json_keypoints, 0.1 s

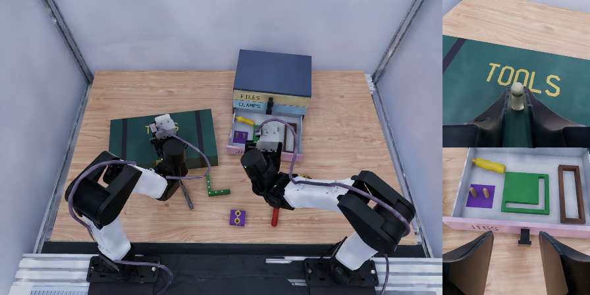R 337 -94 108, 94 -7 -33, -7 -100 2, 52. L 400 224 119, 92 39 -9, 40 -92 1, 13. Camera -176 13 974, 52 2 -85, 1 -100 -1
{"right": {"points": [224.1, -84.8, 147.3, 339.7, -57.8, 107.4, 334.6, -129.5, 108.8]}, "left": {"points": [290.3, 176.5, 129.1, 406.5, 208.7, 119.0, 393.7, 238.6, 118.7]}}

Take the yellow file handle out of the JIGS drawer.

{"right": {"points": [274.5, -90.2, 167.5, 374.1, -51.3, 104.4, 386.5, -112.2, 118.6]}, "left": {"points": [286.6, 180.1, 119.5, 400.2, 218.2, 108.0, 392.3, 236.6, 108.2]}}
